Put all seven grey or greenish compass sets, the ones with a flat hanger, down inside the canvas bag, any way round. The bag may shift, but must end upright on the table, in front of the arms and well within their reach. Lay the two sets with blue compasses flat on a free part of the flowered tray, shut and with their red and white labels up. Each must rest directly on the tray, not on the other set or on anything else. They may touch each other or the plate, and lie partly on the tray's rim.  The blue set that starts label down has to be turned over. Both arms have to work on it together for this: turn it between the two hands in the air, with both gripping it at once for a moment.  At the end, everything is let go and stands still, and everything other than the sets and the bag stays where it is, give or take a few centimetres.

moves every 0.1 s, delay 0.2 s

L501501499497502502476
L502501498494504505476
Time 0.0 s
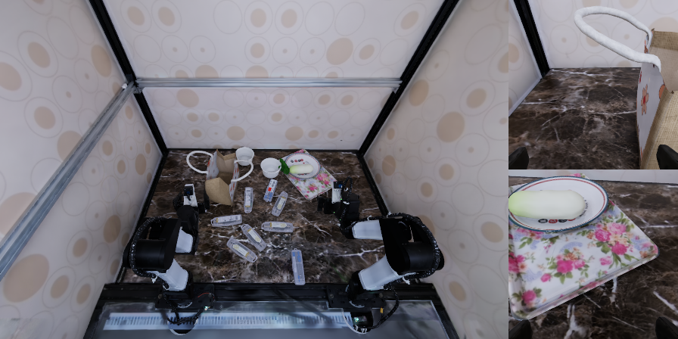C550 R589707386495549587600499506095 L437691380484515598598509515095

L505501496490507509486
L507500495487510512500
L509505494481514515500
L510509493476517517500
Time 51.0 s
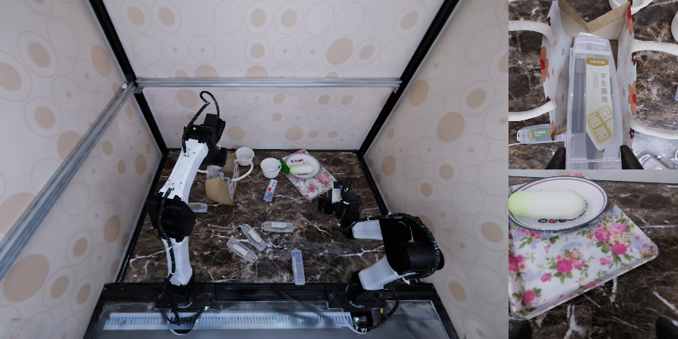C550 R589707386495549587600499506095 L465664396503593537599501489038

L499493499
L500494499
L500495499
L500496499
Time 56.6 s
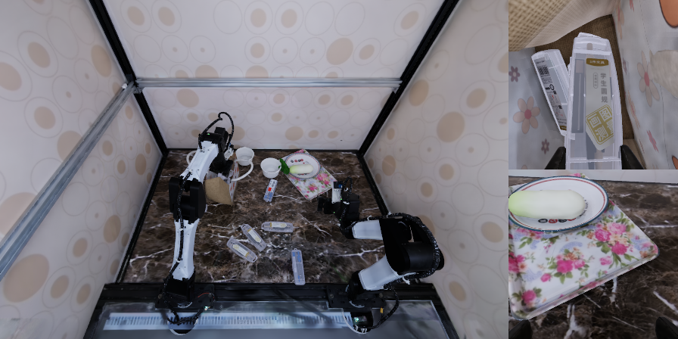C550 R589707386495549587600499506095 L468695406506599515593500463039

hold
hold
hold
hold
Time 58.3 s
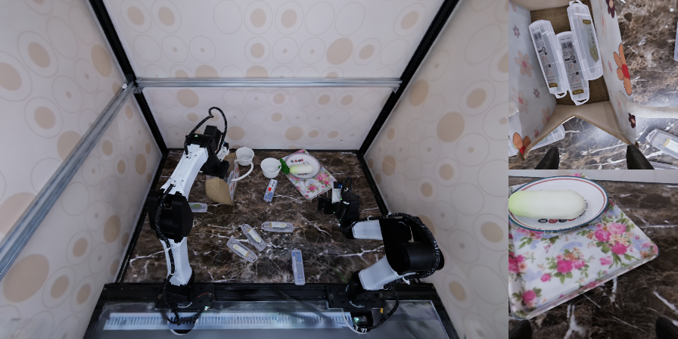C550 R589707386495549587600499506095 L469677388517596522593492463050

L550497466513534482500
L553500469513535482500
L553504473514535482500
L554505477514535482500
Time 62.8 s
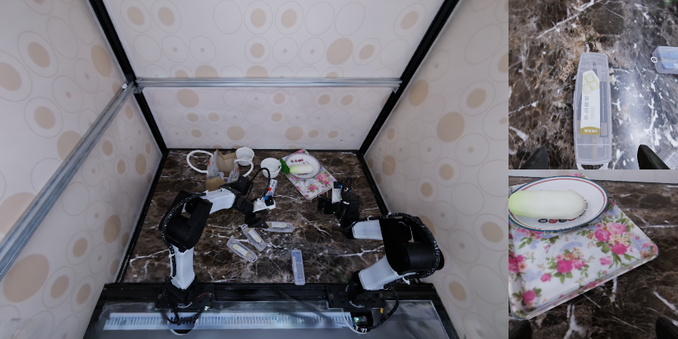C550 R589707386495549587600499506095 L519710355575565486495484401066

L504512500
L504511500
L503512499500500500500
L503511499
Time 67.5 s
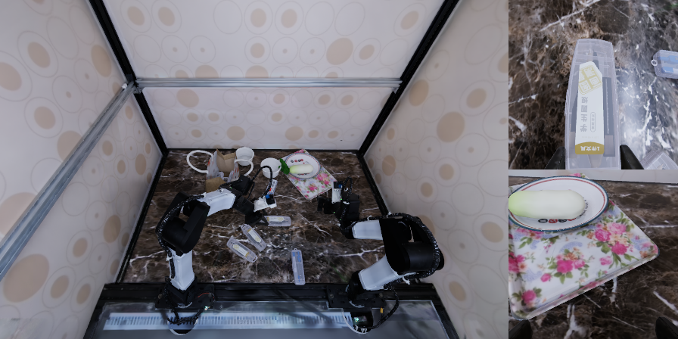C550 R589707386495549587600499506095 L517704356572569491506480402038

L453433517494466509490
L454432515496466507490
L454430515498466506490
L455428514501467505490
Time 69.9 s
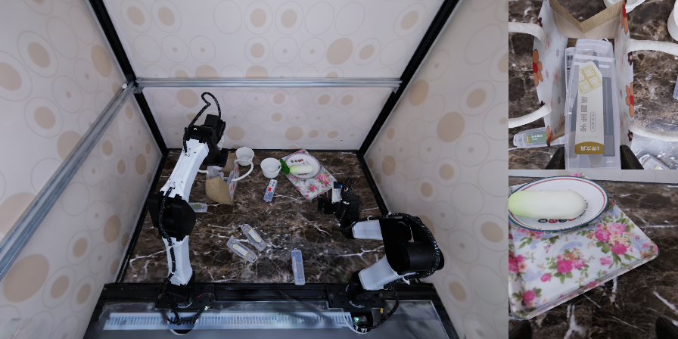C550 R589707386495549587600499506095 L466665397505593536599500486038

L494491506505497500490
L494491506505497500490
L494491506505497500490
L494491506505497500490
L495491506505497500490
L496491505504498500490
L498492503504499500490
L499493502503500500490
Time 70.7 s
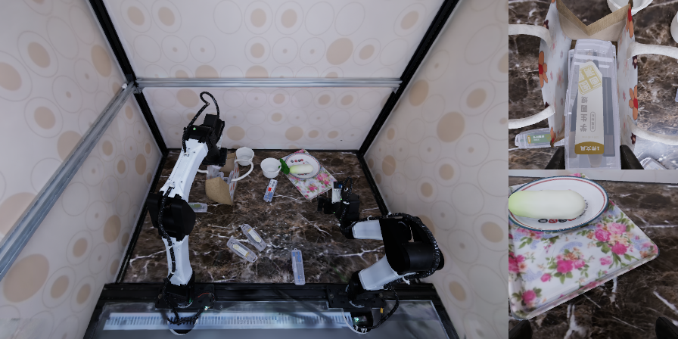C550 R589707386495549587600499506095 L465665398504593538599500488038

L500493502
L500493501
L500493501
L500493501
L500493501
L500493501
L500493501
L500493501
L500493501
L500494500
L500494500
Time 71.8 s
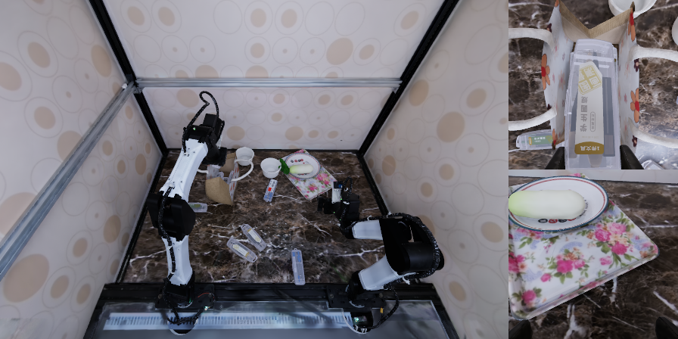C550 R589707386495549587600499506095 L465665398504592539599501489038

L500494500
L500494500
L499500503499499500490
L499505506497499500490
L499518509494497500490
L498536510489496501490
L498551509485496501490
L498552508485496501490
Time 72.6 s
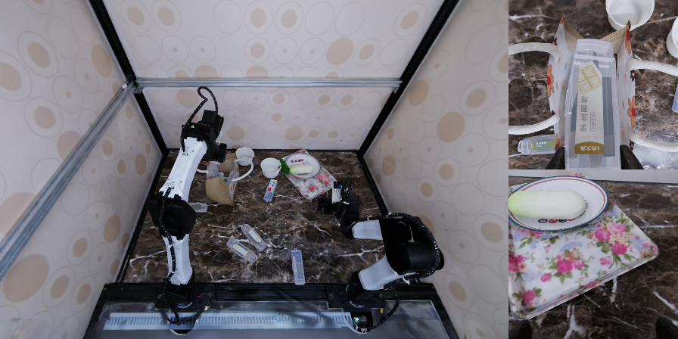C550 R589707386495549587600499506095 L465663401504591540600500490038

L498548507487496501490
L498543506488496501490
L499540505489496500490
L499539505490496500490
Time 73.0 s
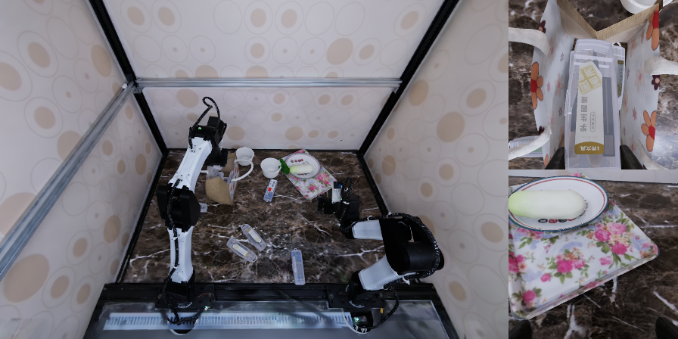C550 R589707386495549587600499506095 L464676404501595530600501493038

L499531503492497500490
L500528503494498500490
L500526503494498500490
L500524502494498500490
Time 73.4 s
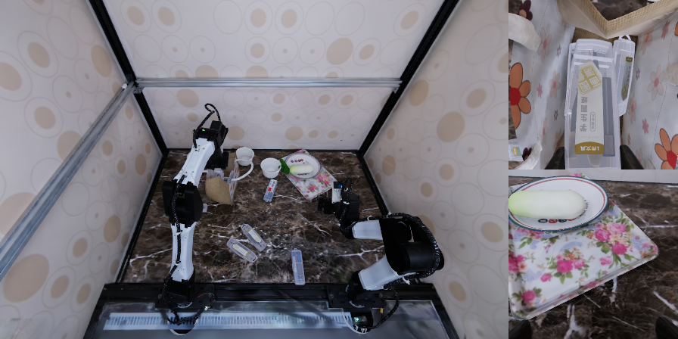C550 R589707386495549587600499506095 L464683405500597524600501496038

L500527501493498500490
L500526501494498500490
L500524501494498500490
L500522500495499500490
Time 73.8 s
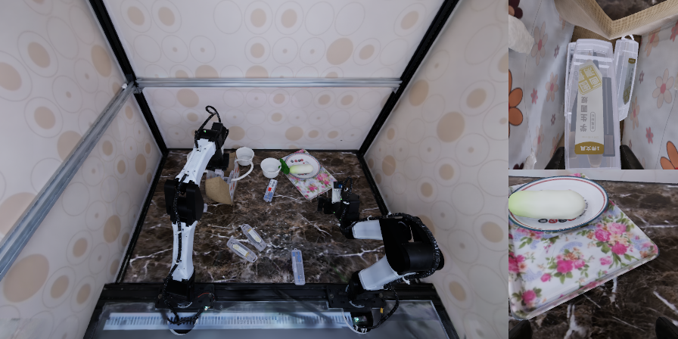C550 R589707386495549587600499506095 L464687406500597522600501498038

L499525500494499500490
L499525500494499500490
L499527500493498500490
L500526499493499500490
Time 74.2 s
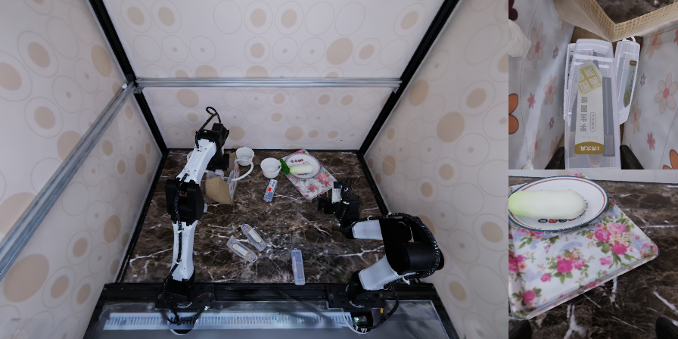C550 R589707386495549587600499506095 L464688407500598522600501498038

L500522498494499500490
L500517498495499499490
L500515497495499499490
L500515497495499500490
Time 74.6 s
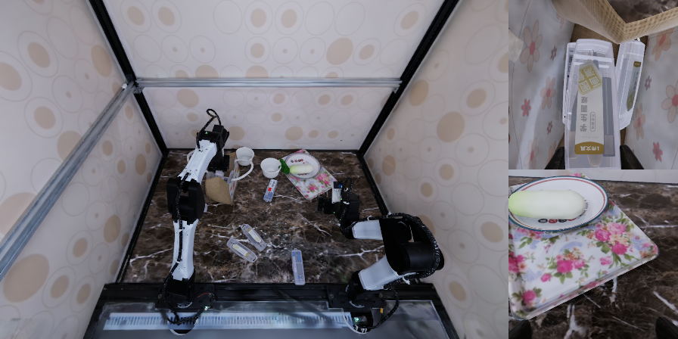C550 R589707386495549587600499506095 L464691407499598520600501499038

L501515496495500500490
L501515496495500500490
L501515496495500500490
L501515496495500500490
L501515496495500500490
L501515495494500500490
L501515495495500500490
L501513496495500500490
L501508495496500499490
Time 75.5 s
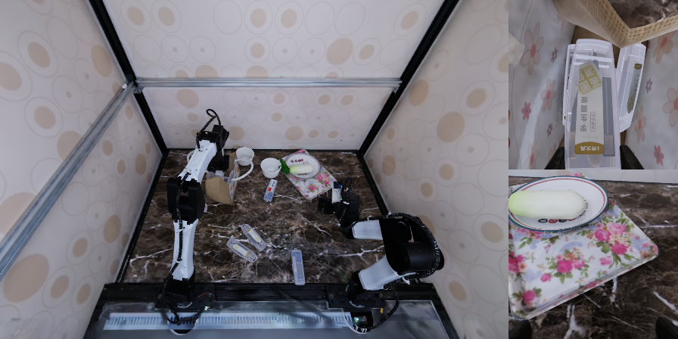C550 R589707386495549587600499506095 L463692408499598520600501500038

L501507496497500499490
L501507496497500499490
L501507496497500500490
L501507496497500500490
L501507496497500500490
L501507496497500499490
L501507496497500499490
L501507496497500499490
L500507496497500500490
L500507496497500500490
L500506496497500500490
L500506497
L500506497497500500514
L500505497497500500512
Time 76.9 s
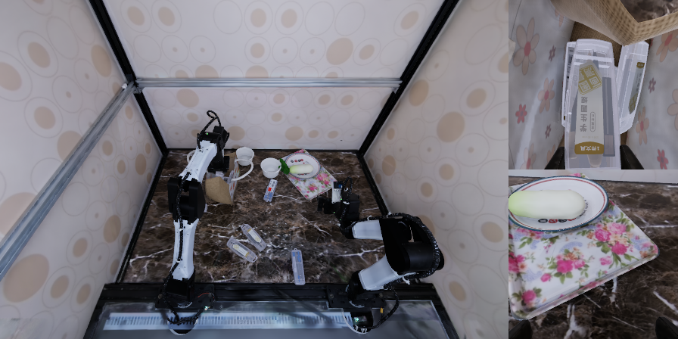C550 R589707386495549587600499506095 L463693408499598519600501500038

L500504497498500500509
L500503497
L500503497
L500503497
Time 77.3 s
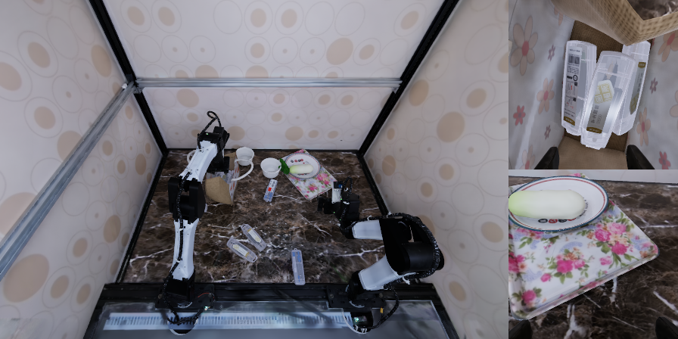C550 R589707386495549587600499506095 L463694408499598518600501500050

L500503497
L500503497
L500496496
L501488495501501500500
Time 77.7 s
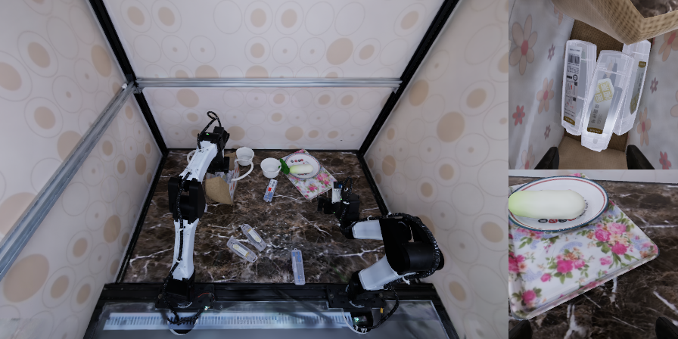C550 R589707386495549587600499506095 L463694407499598518600501500050

L501472493504502500500
L502456492508504499500
L502441488511505499500
L502430485514506499500
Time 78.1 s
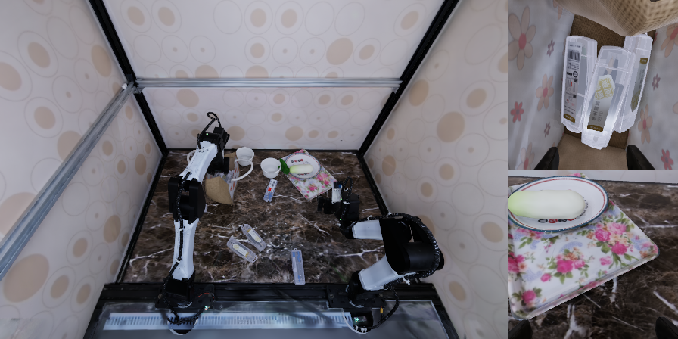C550 R589707386495549587600499506095 L463694406499599517600501499050

L487444473509496498500
L473464462503487497500
L462485456497477496500
L455494459496470494500
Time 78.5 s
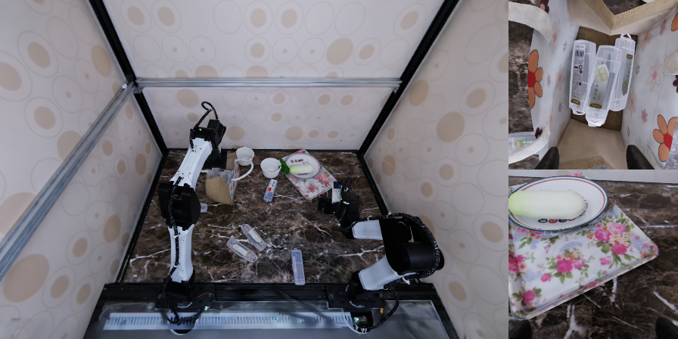C550 R589707386495549587600499506095 L461678399501597525600499501050

L457498466497467494500
L462499471498465494500
L468501478499465494500
L471503481499465494500
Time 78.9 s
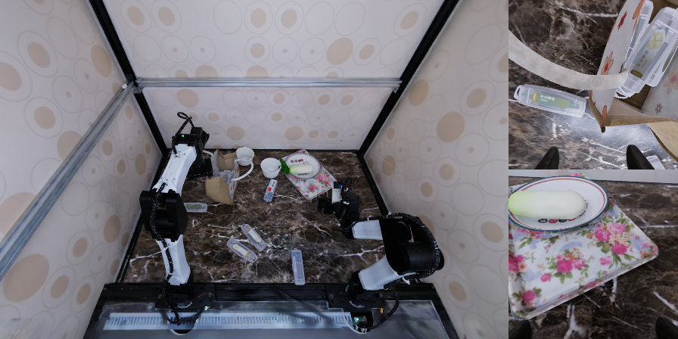C550 R589707386495549587600499506095 L447680387498599516596498529050

L473507485499464495500
L474508488499464495500
L476511492499464496500
L477513494499463496500
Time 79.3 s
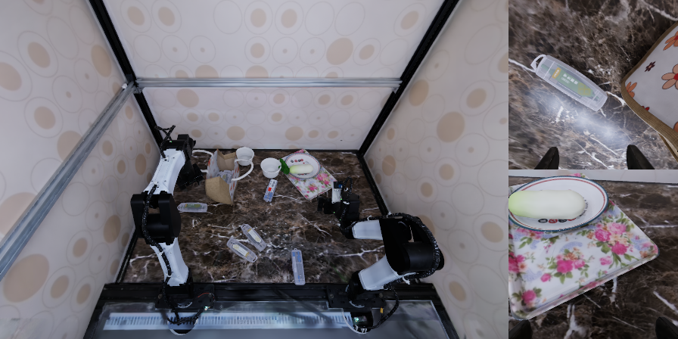C550 R589707386495549587600499506095 L437686380498600509579496561050

L478518498498463497500
L480523500496463497500
L482530503495464497500
L483536504494466497500
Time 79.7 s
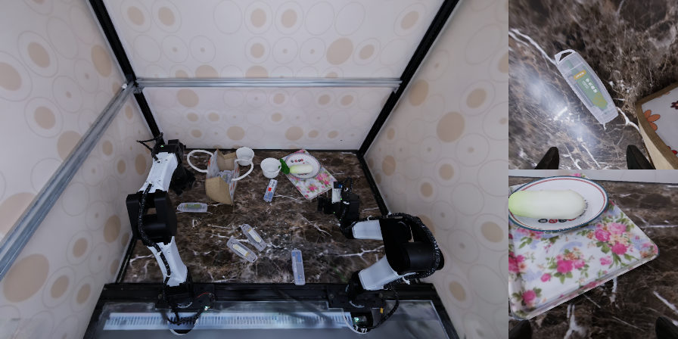C550 R589707386495549587600499506095 L429691378499600505552496585050

L488539503495473498500
L491540503497479499500
L496532502499487499500
L498523503500492500500
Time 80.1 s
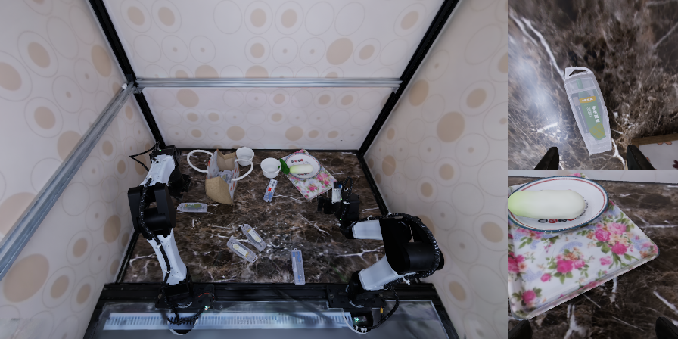C550 R589707386495549587600499506095 L424703379500600499523501597050

L498511504501496500500
L498505503
L499502500
L499502498
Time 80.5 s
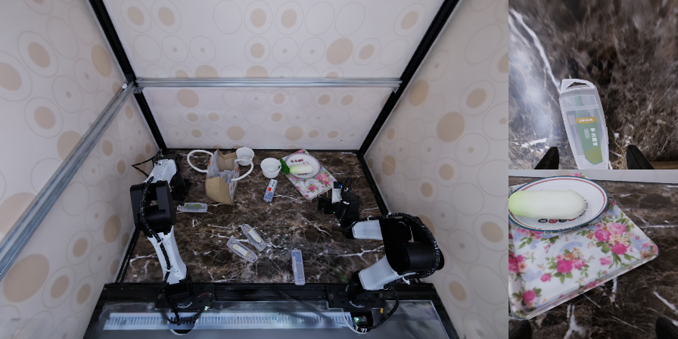C550 R589707386495549587600499506095 L423709379501600499515501599050

L499502497
L499502497
L499502497
L499502497
L499502497
L499502497
L500501497
L500501497
L500501497
L500501497
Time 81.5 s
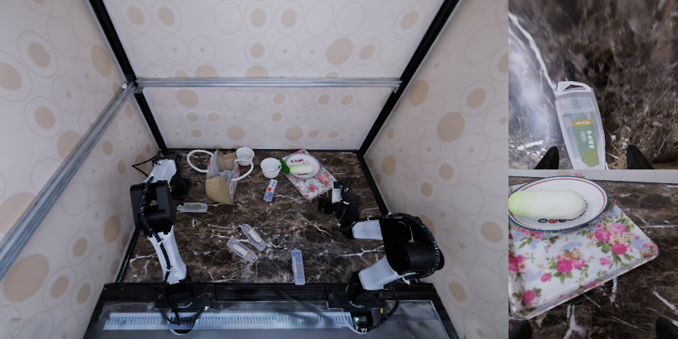C550 R589707386495549587600499506095 L423710380501600500515500599050

L500501497
L500501497
L500501497
L500501497
L500500497
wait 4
L498503497500498501525
L495506496500496501525
L492513494501493501514
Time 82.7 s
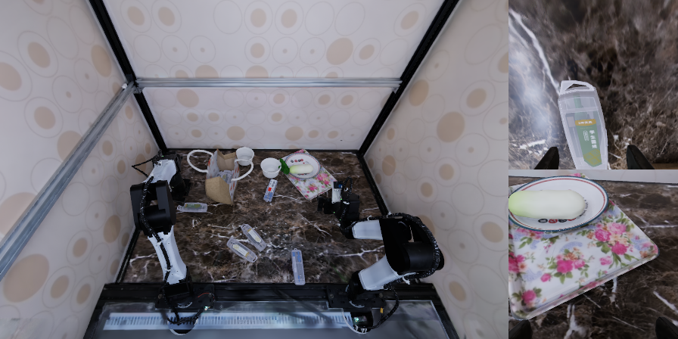C550 R589707386495549587600499506095 L423710379501600499515501599055

L489514496502491501500
L490511499503492501500
L493508505505495502500
L496508508505497502500
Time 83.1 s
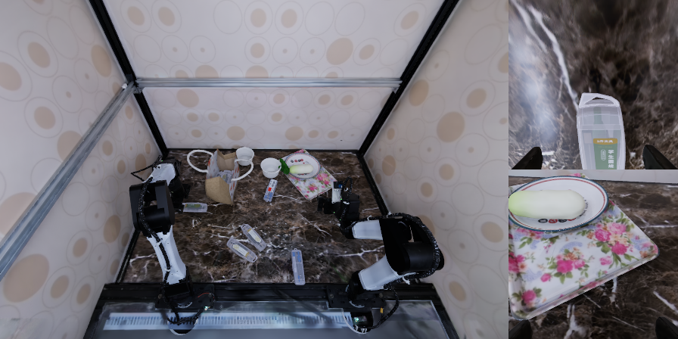C550 R589707386495549587600499506095 L421715374502600495508505600074

L498509508504499502500
L497508508504499502500
L497508507503500501500
L498509505
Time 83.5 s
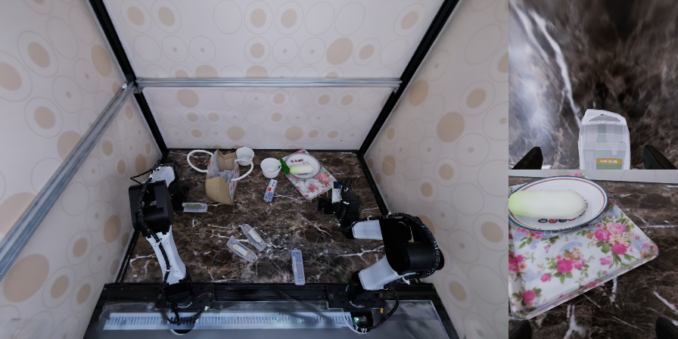C550 R589707386495549587600499506095 L420719375502600497504503600074

L498509505
L498509505
L498506505
L498504505
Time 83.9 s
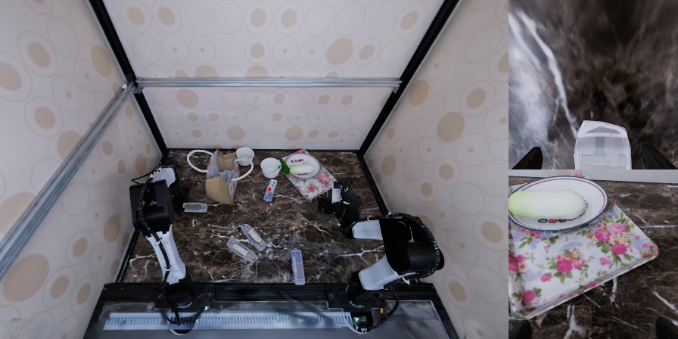C550 R589707386495549587600499506095 L420721375502600497504503600074

L498501505
L499500505
L499500504
L499500504
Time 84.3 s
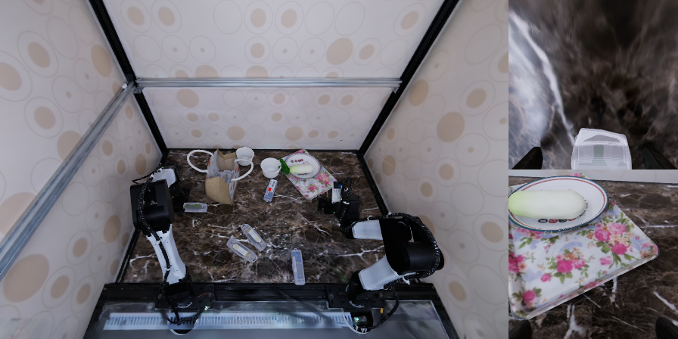C550 R589707386495549587600499506095 L420722375501600497504503600074

L499500504
L499500504
L499500504
L499500503
L499500502
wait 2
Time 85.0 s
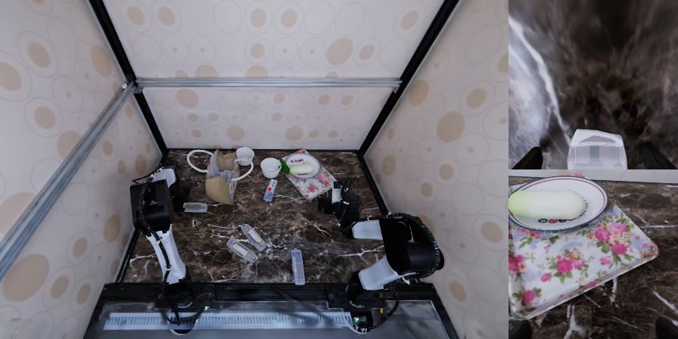C550 R589707386495549587600499506095 L420722376501600498504502600074

hold
hold
L500500500500500501460
L500500500500500501460
L500500500500500501468
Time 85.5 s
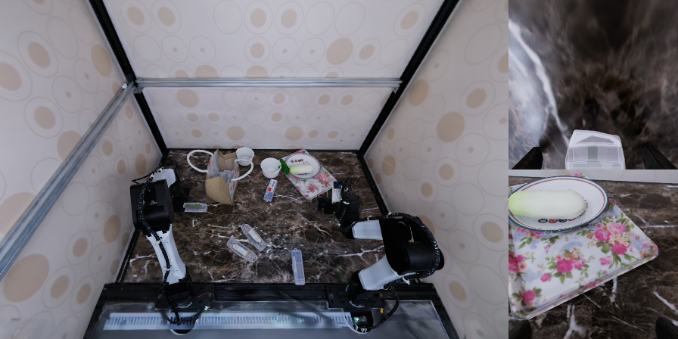C550 R589707386495549587600499506095 L420722376501600499504501600065

L500500500500500501487
L500500500500500501488
L500500500500500501488
hold
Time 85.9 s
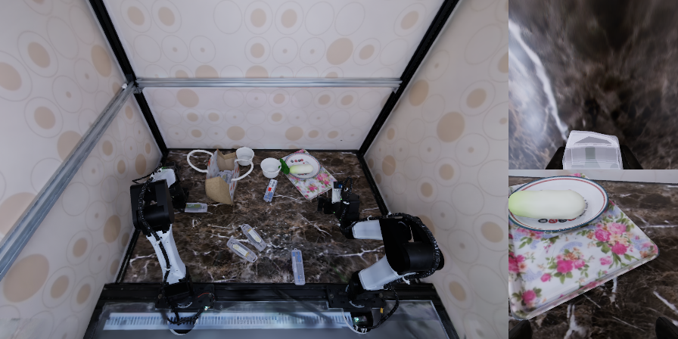C550 R589707386495549587600499506095 L420722376501600499504501600038

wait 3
L499493500
L499486500
L500471501502502501490
L501456502503505502490
L506441507509513505490
L510429511515520508490
L516428513518527510490
L518432513518530511490
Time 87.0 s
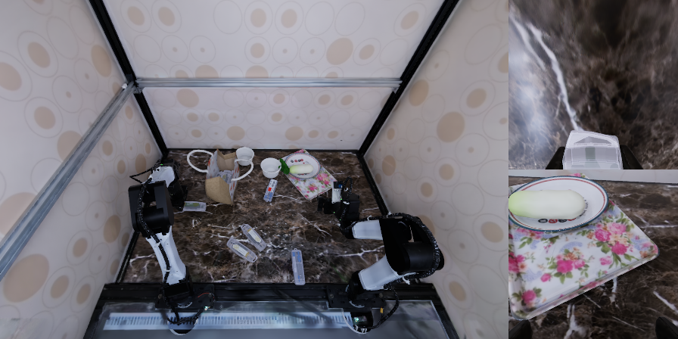C550 R589707386495549587600499506095 L420715376497600500508500600037

L518440513517531512490
L518444513516531512490
L519445515517532513490
L520443519518532514490
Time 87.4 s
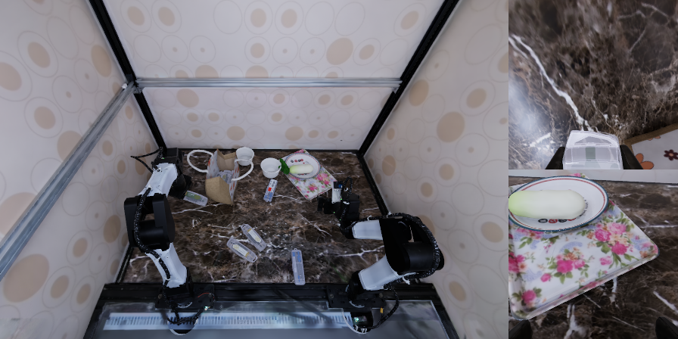C550 R589707386495549587600499506095 L425696379489598519536486592037

L522442523520532515490
L524440526520532515490
L526439531521532515490
L527436535523532515490
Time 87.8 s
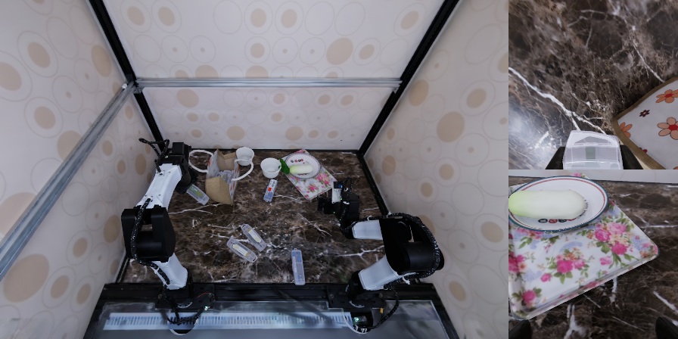C550 R589707386495549587600499506095 L432685383486593534563482575037

L530434540524532516490
L533433542525532516490
L537434547525533516490
L540438550525533515490
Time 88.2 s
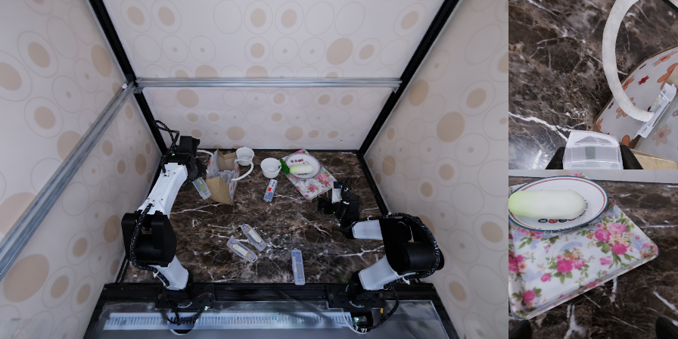C550 R589707386495549587600499506095 L440674391487586550585484550037

L544447555523532515490
L548457559520532514490
L545466555517529511490
L541469549516525508490
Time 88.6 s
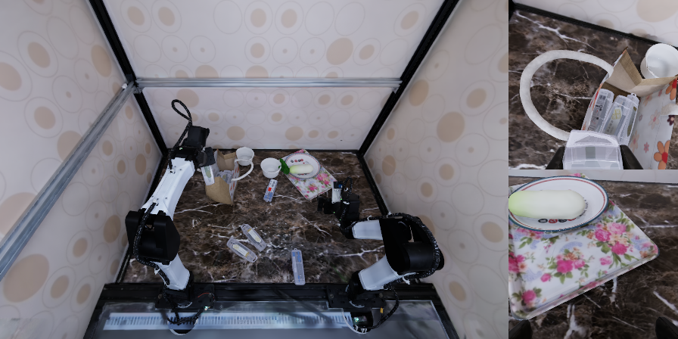C550 R589707386495549587600499506095 L452662403493575566598491520037

L532470537514520505490
L527470529514516503490
L520470520512512501490
L515471515511509499490
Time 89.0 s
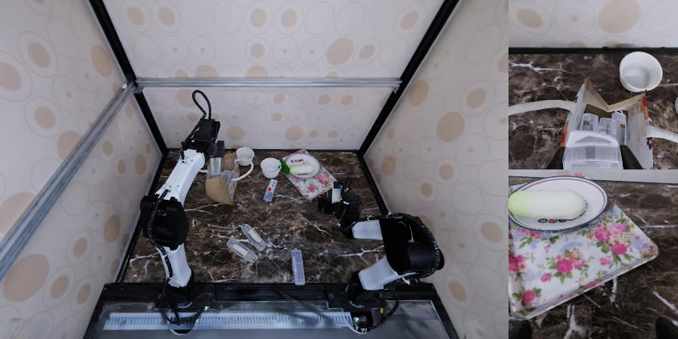C550 R589707386495549587600499506095 L461661416500571571600500499037

L512471512510507498490
L511473511510506497490
L511474511510505497490
L511475511509505497490
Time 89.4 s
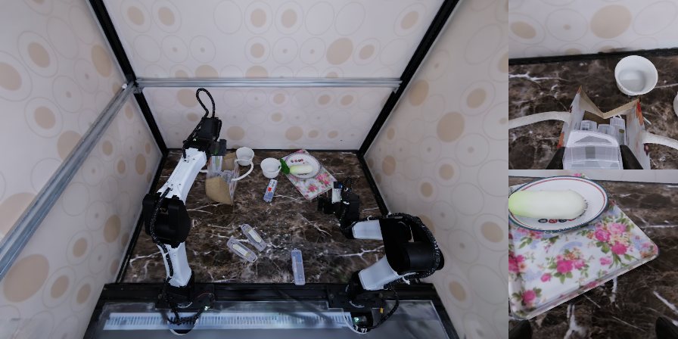C550 R589707386495549587600499506095 L463660417502569572600503494037

L510475510509505497490
L510475510509504497490
L510475510509504497490
L510475510509504497490
L510475510509505497490
L511475510509505497490
L509477509508504498490
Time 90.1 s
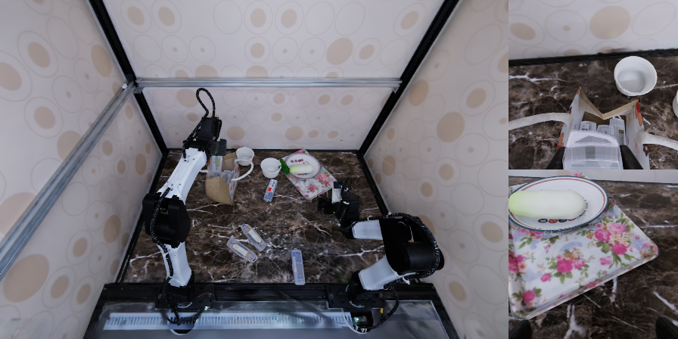C550 R589707386495549587600499506095 L463660418502569572600503494037

L508481507507504498490
L508483507507503498490
L508484506506503498490
L508484506506503498490
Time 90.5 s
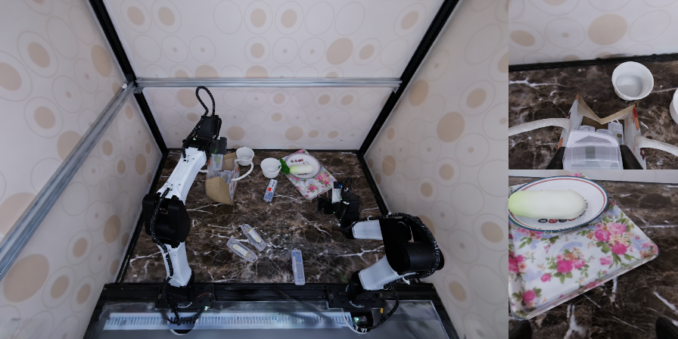C550 R589707386495549587600499506095 L464658419504567574600502493037

L507485506506503498490
L507484506506503498490
L507485506506503498490
L507485505505503498490
L507485505505503498490
L507485505505503498490
L507485505505503498490
L507485505505503498490
L506486505505503499490
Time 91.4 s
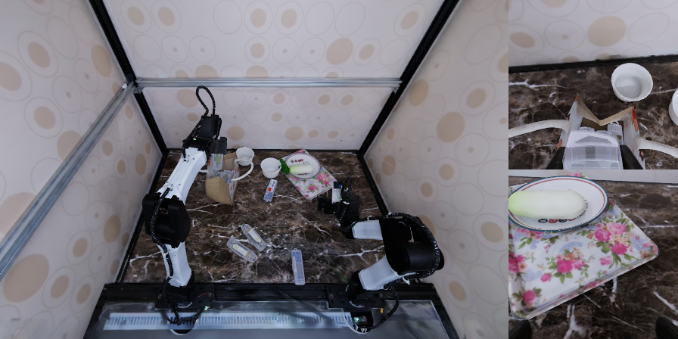C550 R589707386495549587600499506095 L464658419504567574600502493037

L505490504504502499490
L503494503503501500490
L502497502
L501497501
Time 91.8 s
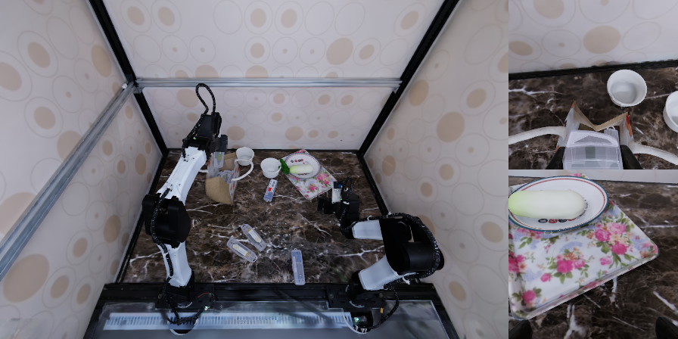C550 R589707386495549587600499506095 L465655420506564576600501491037

L500498501
hold
hold
L501505501500501500490
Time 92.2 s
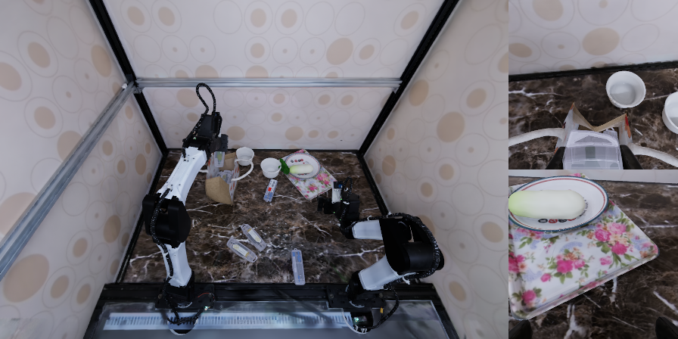C550 R589707386495549587600499506095 L466654420506564577600501491037

L502512502498501500490
L502524502497501500490
L502536501496501500490
L502544501495501501490
L502543501496502501490
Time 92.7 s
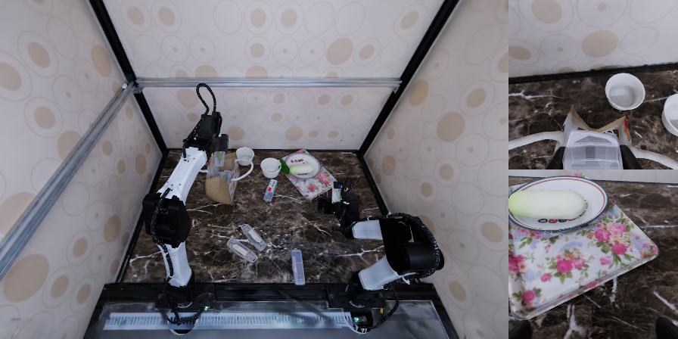C550 R589707386495549587600499506095 L466656421507563577600501490037

L502538503
L502537503499502500490
L501536504
L501535504499501499490
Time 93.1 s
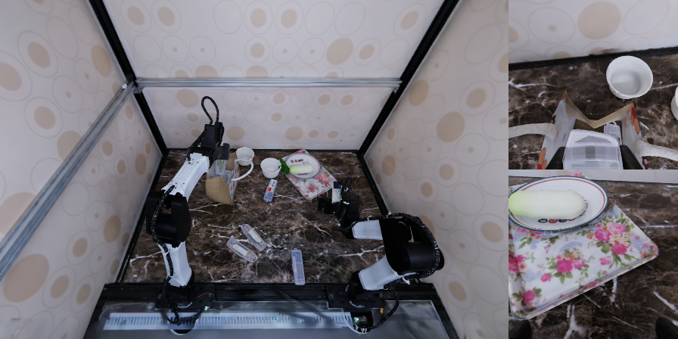C550 R589707386495549587600499506095 L467670420507567574599502489037

L500533503
L500531502499501500490
L499521502
L499518501
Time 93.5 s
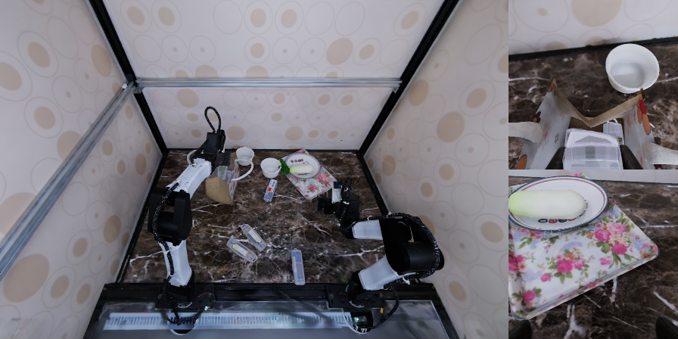C550 R589707386495549587600499506095 L467680421508568573599501488037

L498518501
L498517499
L498519499497500500490
L498518499
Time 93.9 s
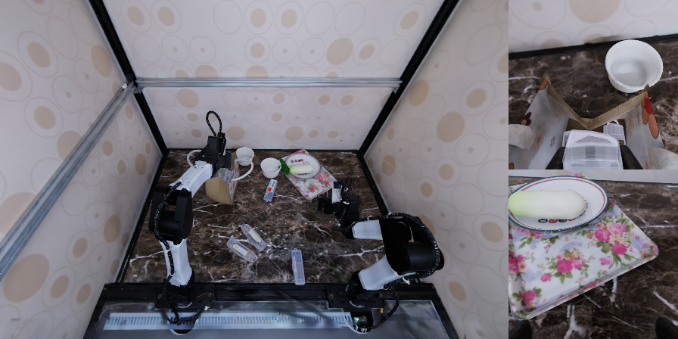C550 R589707386495549587600499506095 L468683422509567573599501487037

L498518498
L498517498
L498517497
L498518498
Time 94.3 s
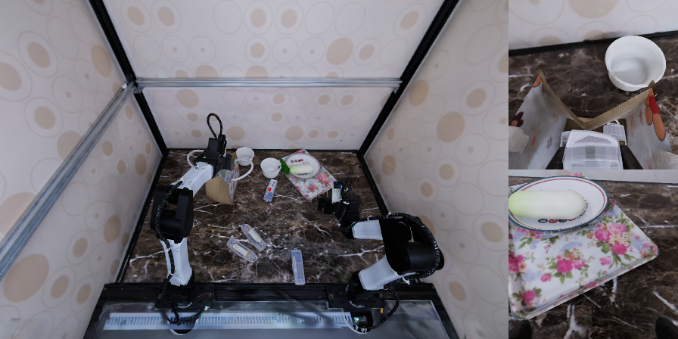C550 R589707386495549587600499506095 L468686422509568573599501487037

L498519497
L498517497
L498514497
L497511497
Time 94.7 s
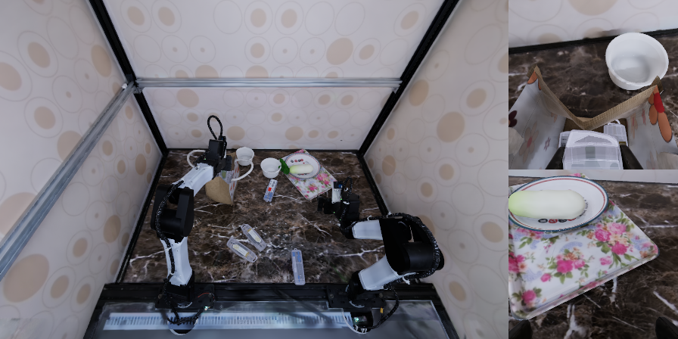C550 R589707386495549587600499506095 L468688422509568573599501487037

L497510497
L497511497
L497511496497500500490
L497511496497500500490
